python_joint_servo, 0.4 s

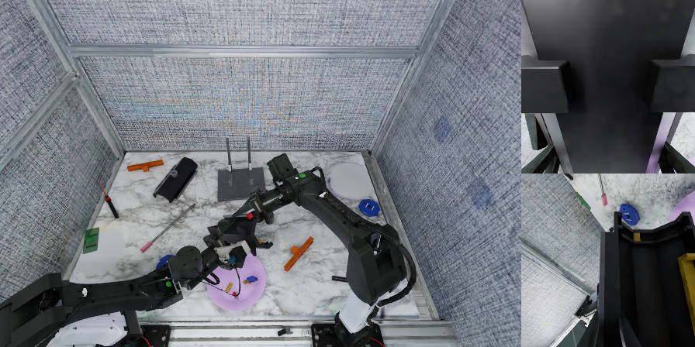R joints 29 98 83 -48 -61 72, 266 6 232, -21 87 -44, -57 -48 -67, 18. L joints -60 72 23 41 -16 41, 230 2 195, 72 -68 -12, -56 -48 -68, 84. Camera -126 -51 887, 65 -1 -76, -1 -100 1
right.servo_j([0.502, 1.714, 1.455, -0.836, -1.058, 1.264])
right.gripper.move(0.018)
left.servo_j([-1.044, 1.253, 0.410, 0.710, -0.281, 0.710])
left.gripper.move(0.084)

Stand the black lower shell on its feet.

right.servo_j([0.502, 1.717, 1.456, -0.837, -1.060, 1.263])
right.gripper.move(0.000)
left.servo_j([-1.043, 1.253, 0.410, 0.709, -0.282, 0.710])
left.gripper.move(0.095)
